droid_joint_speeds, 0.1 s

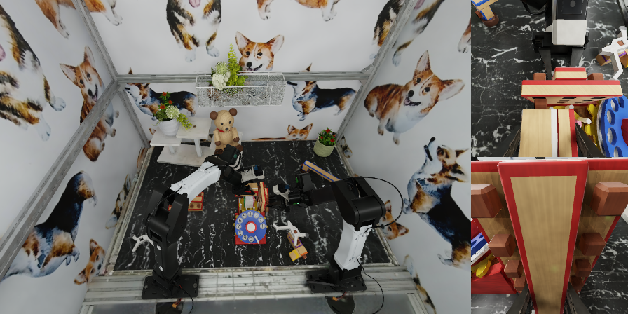R joints 10 111 45 11 -72 -54, 305 -85 66, 0 97 -26, 100 0 0, 31. L joints -30 108 86 -42 38 50, 327 -10 151, -2 -70 -71, -100 1 2, 47. Camera -130 71 884, 65 -2 -76, -3 -100 0

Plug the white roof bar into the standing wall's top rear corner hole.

[0.02, 0.00, -0.02, -0.07, 0.06, 0.00, 1.00, -0.01, -0.03, 0.04, 0.09, 0.02, 0.02, 0.98]
